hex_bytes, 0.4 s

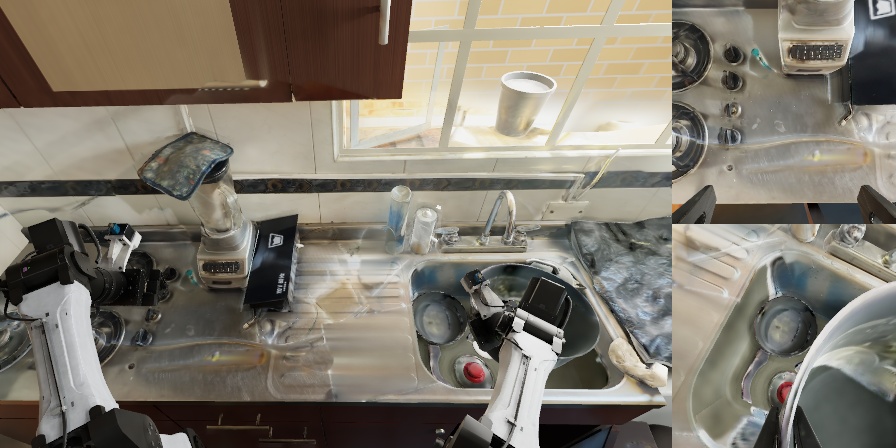R 291 697 389, -8 77 64, 92 -19 35, 11. L -411 576 397, 1 85 53, 100 0 -2, 94. Camera 1043, -2 71 70, 100 3 0

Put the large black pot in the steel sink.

6D0BA2AF663D767A20FFF800800800800800800001
